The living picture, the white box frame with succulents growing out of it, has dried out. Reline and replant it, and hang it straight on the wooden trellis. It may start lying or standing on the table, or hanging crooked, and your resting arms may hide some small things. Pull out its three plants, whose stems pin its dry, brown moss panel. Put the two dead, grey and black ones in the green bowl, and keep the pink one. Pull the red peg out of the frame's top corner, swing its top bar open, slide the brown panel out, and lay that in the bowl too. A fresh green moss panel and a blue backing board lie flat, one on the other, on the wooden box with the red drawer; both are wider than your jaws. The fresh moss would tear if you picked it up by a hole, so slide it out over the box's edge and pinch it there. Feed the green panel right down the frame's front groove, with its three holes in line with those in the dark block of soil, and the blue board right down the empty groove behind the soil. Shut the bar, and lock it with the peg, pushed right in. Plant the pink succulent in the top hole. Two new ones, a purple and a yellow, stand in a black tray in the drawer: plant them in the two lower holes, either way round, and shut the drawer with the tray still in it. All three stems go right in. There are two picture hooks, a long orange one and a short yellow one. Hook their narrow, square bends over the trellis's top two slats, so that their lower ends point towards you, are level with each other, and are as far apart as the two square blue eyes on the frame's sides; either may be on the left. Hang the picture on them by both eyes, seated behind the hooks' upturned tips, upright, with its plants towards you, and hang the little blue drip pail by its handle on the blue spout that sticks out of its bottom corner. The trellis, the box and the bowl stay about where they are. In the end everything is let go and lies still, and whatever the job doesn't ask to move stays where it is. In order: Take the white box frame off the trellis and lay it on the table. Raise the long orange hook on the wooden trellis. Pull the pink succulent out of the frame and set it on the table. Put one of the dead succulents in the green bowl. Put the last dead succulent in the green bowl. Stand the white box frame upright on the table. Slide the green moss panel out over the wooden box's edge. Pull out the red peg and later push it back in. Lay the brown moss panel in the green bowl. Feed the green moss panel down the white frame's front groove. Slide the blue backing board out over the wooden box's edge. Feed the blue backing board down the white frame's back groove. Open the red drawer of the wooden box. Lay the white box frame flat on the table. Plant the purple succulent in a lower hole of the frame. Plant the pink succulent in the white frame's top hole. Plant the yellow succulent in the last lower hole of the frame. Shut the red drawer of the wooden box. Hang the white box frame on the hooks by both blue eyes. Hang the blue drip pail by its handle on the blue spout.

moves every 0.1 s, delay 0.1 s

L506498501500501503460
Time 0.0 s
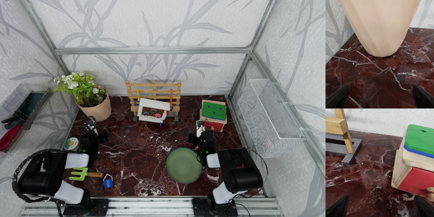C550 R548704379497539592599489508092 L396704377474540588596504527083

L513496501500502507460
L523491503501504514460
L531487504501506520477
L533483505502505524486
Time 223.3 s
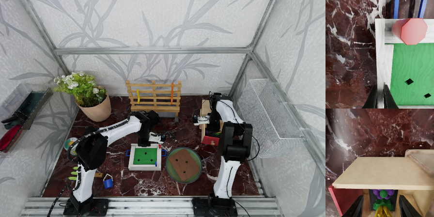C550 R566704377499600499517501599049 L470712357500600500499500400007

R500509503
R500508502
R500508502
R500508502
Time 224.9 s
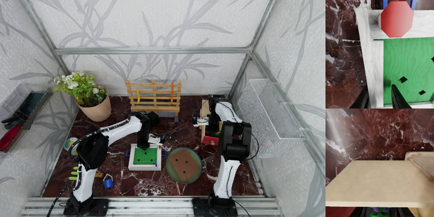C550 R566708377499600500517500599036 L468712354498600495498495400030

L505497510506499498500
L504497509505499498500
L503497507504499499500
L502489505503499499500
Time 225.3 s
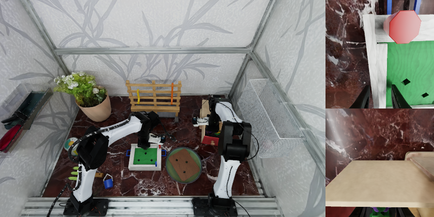C550 R566708377499600500517500599036 L469713356499600498498498400030

L501482503
R500491500 L501477502
R500483500 L501472502
R500469501 L495468502503496497520
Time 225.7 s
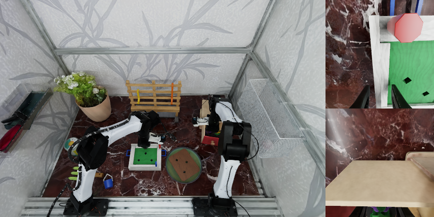C550 R566707377499600499517501599036 L469711357499600498498498400030

R501458501 L489464502505493496520
R495447496500503500490 L479457501508487493511
R488440491499505501490 L471453499510483491500
R475455481498510501490 L469464500510481490500
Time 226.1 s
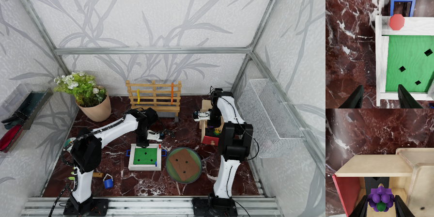C550 R565691380499600502519498598036 L464700355504600505509505400049

R463473475497514502490 L474475504510481490500
R457487469496518502490 L479486505509483490500
R470488477499515501490 L489492507507488493500
R473484482502518501490 L489493507508488492500
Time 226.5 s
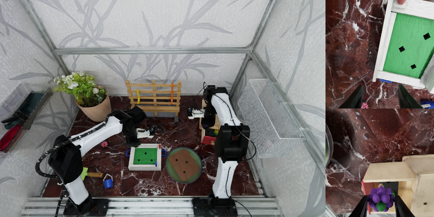C550 R553689373497600495528505596036 L456697354508599511523509403049

R471483483504520501490 L488492508509487491500
R464484480504521501490 L482493506510485490500
R471485485504516501490 L488490509509488491500
R470485487505517501490 L490490510510488491500
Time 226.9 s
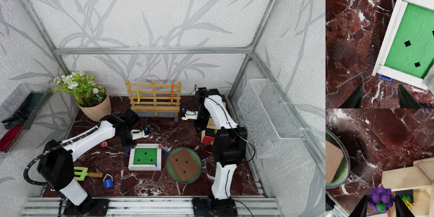C550 R541687368497600495542506590036 L451698353512597519536513408049

R470487487505520501490 L489491510510487490500
R465488483505522501490 L483494507511485490500
R472487488506516501490 L488491508509488491500
R471487489506517502490 L490490510510489491500
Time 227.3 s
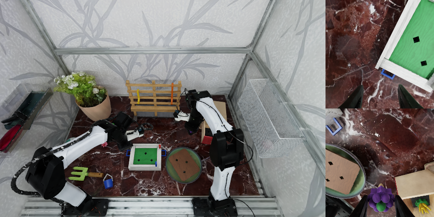C550 R532687363497600494554507584036 L446699352515596525546516413049

R470489490506520502490 L489491512511488491500
R465490486506522502490 L483495509511485490500
R472490489506517502490 L487492509510488492500
R471489490506518503490 L488491511511488491500
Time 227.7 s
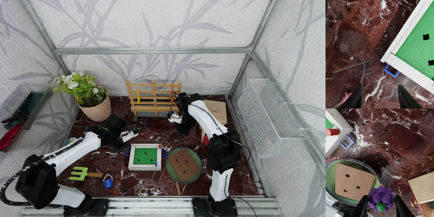C550 R522687359497600494565507575036 L441700351517593532557518420049

R470490490507520503490 L488492512512488491500
R464491487506522503490 L482496510512485490500
R471491490506516503490 L488493510510489492500
R471491492507517504490 L488492512511488492500
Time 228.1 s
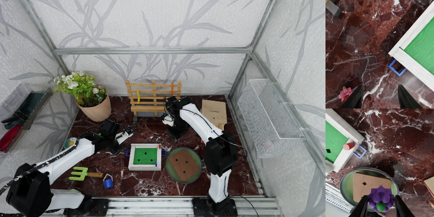C550 R511688354496600494575506565036 L436702351518590540567519428049

R470493492507520504490 L487493513512488491500
R464494489506522504490 L481496511512485490500
R471493492506517503490 L487493511511489492500
R470494493506518503490 L489492513512489492500
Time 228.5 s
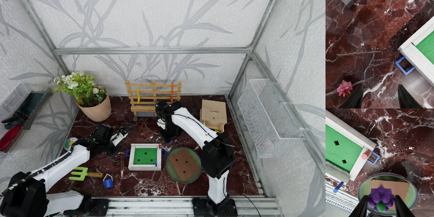C550 R502688349495600496584506554036 L431704351518587547576518437049

R469497494506520503490 L488493513513488491500
R461499493506522504490 L481496511513485491500
R468499496506516503490 L486493511511488492500
R468501498505518503490 L487491514512489492500
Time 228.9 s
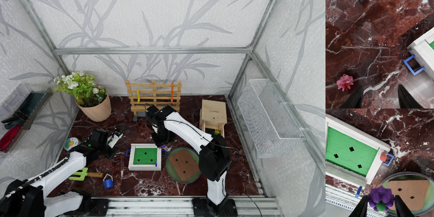C550 R492689343494600497591506541036 L426707350517583554583517447049

R465501499506520503490 L486491514513488492500
R458502497506522504490 L481495512514486491500
R466500498506516504490 L486492511512489493500
R466501499506517504490 L486491513513489492500
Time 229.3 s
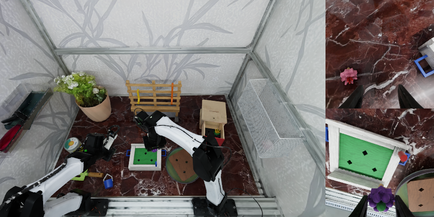C550 R482692339494600498596506527036 L421709350514579560590515459049

R465501499506519504490 L485490514514488492500
R458502498507522504490 L480494512514485491500
R466501499506517504490 L486491512512489493500
R470505500506516503490 L485490513514488492500
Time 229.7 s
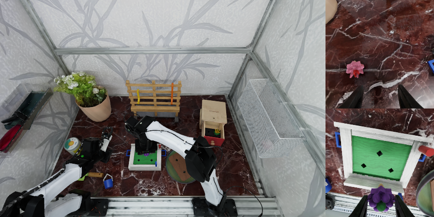C550 R471695334493600499599507512036 L416712350511574567595512472049

R475506504505515502490 L484489514515488492500
R474508505506514501490 L481492512515487492500
R479506506506511501490 L486489513513490494500
R485506505505508500490 L488487514513491494500
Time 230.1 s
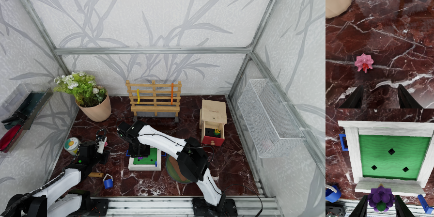C550 R465700333495600498600505501036 L411714350506569572598508483049

R490505508505506500490 L488486514513491494500
R492505511505505500490 L487490511512491495500
R493505510505503500490 L489491510511492495500
R494504509505502500490 L490490511510493496500
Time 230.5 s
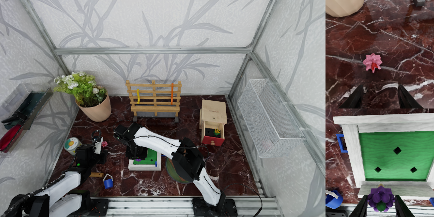C550 R464703333497600497600503498036 L408715350504565576599505491049

R494503509505502500490 L489490511510493496500
R494502509506501500490 L490489511510494497500
R494500509506501501490 L491490509509495497500
R495498509506501501490 L492489509509495497500
